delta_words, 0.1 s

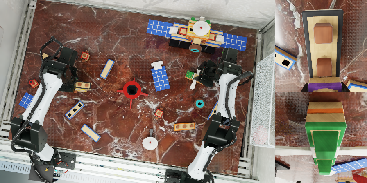R 268 1287 307, -46 87 20, -39 1 -92, 47. L -287 1245 256, -2 100 1, 12 -1 99, 30. Camera 1361, 0 98 17, 100 0 0

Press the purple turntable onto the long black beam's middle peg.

R right 0 tipaway 0 open 1 L down 10 away 2 tipnear 1 close 30
